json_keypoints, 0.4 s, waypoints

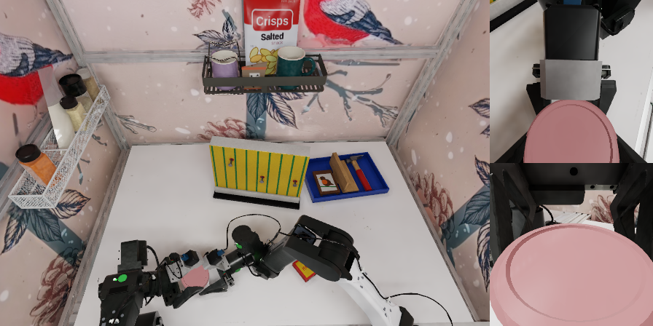R 152 199 44, -44 89 -14, 89 45 0, 64. L 149 206 97, 34 -67 -66, -89 -45 0, 74. Camera -121 64 888, 65 0 -76, -2 -100 -1
{"right": {"points": [205.1, 93.0, 60.5, 114.2, 180.3, 43.6, 189.5, 218.1, 43.6]}, "left": {"points": [108.1, 285.5, 176.7, 106.5, 184.4, 96.7, 190.6, 226.7, 97.1]}}

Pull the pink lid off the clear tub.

{"right": {"points": [205.0, 90.2, 40.7, 120.5, 181.2, 23.3, 185.4, 212.7, 23.0]}, "left": {"points": [105.0, 292.4, 204.2, 108.5, 193.7, 125.2, 180.2, 228.3, 125.3]}}
